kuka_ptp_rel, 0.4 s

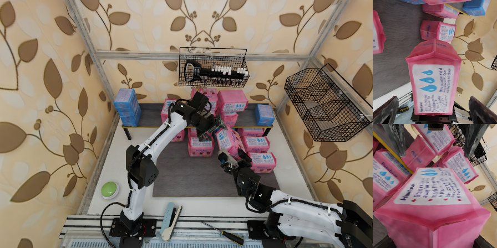R joints 56 59 22 28 52 -42, 274 -140 213, 99 6 -10, 12 -66 74, 68. L joints -36 118 125 -63 37 -55, 341 -70 264, 1 -74 -67, 12 -66 74, 92. Camera -123 69 882, 64 1 -77, 1 -100 0

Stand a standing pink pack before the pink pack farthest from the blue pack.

R: GRIP(25.0)
L: PTP_REL {A1 -0.16, A2 0.06, A3 -0.16, A4 0.36, A5 -0.10, A6 -0.20}
L: GRIP(92.8)
